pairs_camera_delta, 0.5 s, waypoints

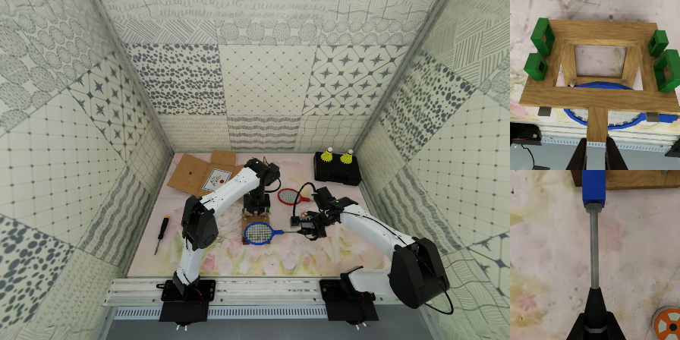R 214 265 794, -40 59 70, -3 -77 63, 18. L 5 182 763, -2 76 65, 100 -2 5, 15. Camera 859, 0 -63 -77

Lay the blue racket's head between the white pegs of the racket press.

R: position x=-9 y=-12 z=+24 rotation rx=+0.1 ry=+0.5 rz=+0.3 grip=-16 | L: position x=+6 y=+11 z=+3 rotation rx=-2.8 ry=+1.3 rz=+1.1 grip=-15
